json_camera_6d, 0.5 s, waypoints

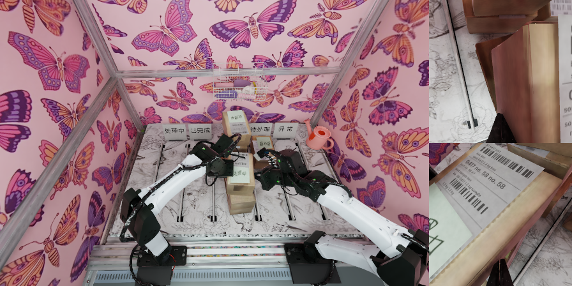R 169 133 742, -58 8 81, 74 -36 57, 0. L 48 127 768, 31 35 88, 95 -5 -31, 0. Camera 887, -1 -62 -78
{"right": {"position": [0.169, 0.133, 0.742], "rotation": [-0.339, -0.928, -0.153, 0.740, -0.363, 0.566], "gripper": 0.000}, "left": {"position": [0.048, 0.127, 0.768], "rotation": [0.065, -0.934, 0.351, 0.949, -0.051, -0.310], "gripper": 0.000}}

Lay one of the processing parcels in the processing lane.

{"right": {"position": [0.114, 0.118, 0.708], "rotation": [-0.307, -0.920, -0.242, 0.669, -0.389, 0.633], "gripper": 0.000}, "left": {"position": [0.038, 0.122, 0.744], "rotation": [0.095, -0.938, 0.334, 0.897, -0.065, -0.437], "gripper": 0.000}}
